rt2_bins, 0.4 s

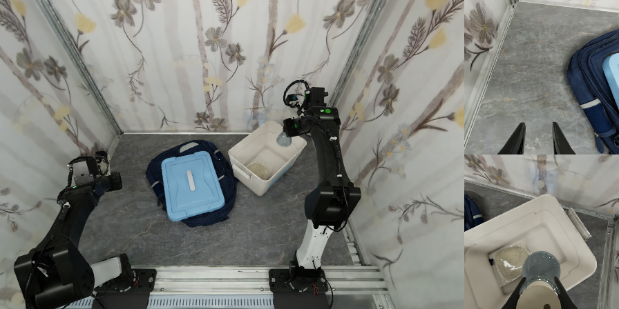R 477 -292 299, 61 18 -77, 29 -96 1, 28. L 327 401 162, 68 13 -72, 19 -98 1, 30. Camera -134 -64 880, 63 -1 -77, 0 -100 1

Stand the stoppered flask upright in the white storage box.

0 129 143 127 129 131 129 188 128 128 128 128 128 128 175
